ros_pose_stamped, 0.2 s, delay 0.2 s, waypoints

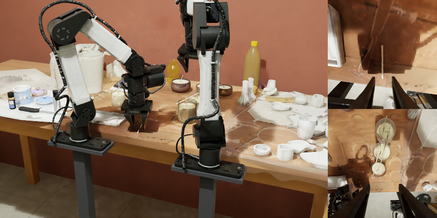R 322 -75 204, 22 -2 -97, -5 -100 1, 60. L 159 80 27, 11 0 -99, 21 -98 2, 35. Camera -957 -442 602, 86 33 -38, 36 -93 0
right_pose: {position: {x: 0.3222, y: -0.0750, z: 0.2041}, orientation: {x: 0.993, y: -0.022, z: 0.112, w: 0.006}}
right_gripper: {position: 0.0597}
left_pose: {position: {x: 0.1589, y: 0.0804, z: 0.0266}, orientation: {x: 0.993, y: 0.106, z: 0.054, w: 0.003}}
left_gripper: {position: 0.0348}

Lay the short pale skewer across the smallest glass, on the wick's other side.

right_pose: {position: {x: 0.3221, y: -0.0753, z: 0.2040}, orientation: {x: 0.993, y: -0.026, z: 0.112, w: 0.009}}
right_gripper: {position: 0.0601}
left_pose: {position: {x: 0.1572, y: 0.0817, z: 0.0136}, orientation: {x: 0.993, y: 0.105, z: 0.047, w: -0.003}}
left_gripper: {position: 0.0346}
